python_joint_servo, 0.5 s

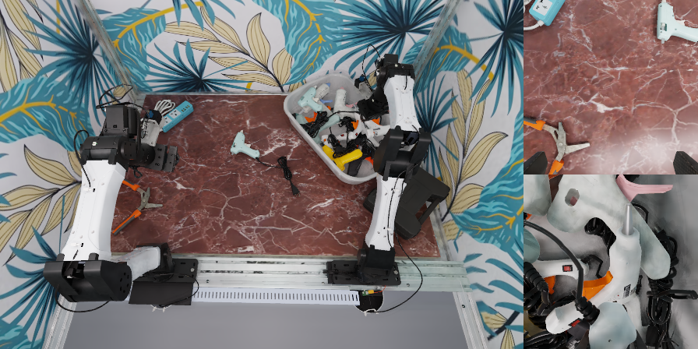R joints -7 137 139 -79 -3 -30, 509 -357 133, 20 2 -98, 39 -92 6, 26. L joints 3 64 72 -66 7 12, 268 292 250, 50 -10 -86, -20 -98 0, 91. Camera -167 -9 928, 49 2 -87, 2 -100 -2
right.servo_j([-0.116, 2.399, 2.431, -1.384, -0.046, -0.525])
right.gripper.move(0.026)
left.servo_j([0.044, 1.124, 1.250, -1.156, 0.127, 0.209])
left.gripper.move(0.091)

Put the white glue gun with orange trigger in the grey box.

right.servo_j([-0.129, 2.451, 2.394, -1.426, -0.048, -0.546])
right.gripper.move(0.048)
left.gripper.move(0.092)
